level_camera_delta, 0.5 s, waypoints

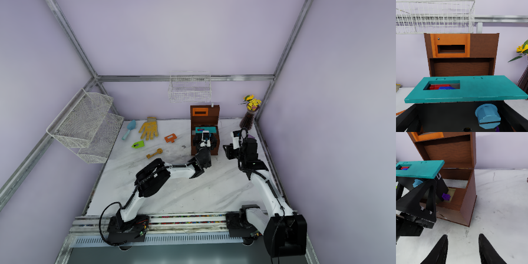R 172 695 455, -37 51 77, 93 19 32, 39. L 40 681 527, -1 -8 100, 100 0 1, 87. Camera 904, 0 78 63, 100 0 0

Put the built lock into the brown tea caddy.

R500500500500500500501 L501511500499500501459
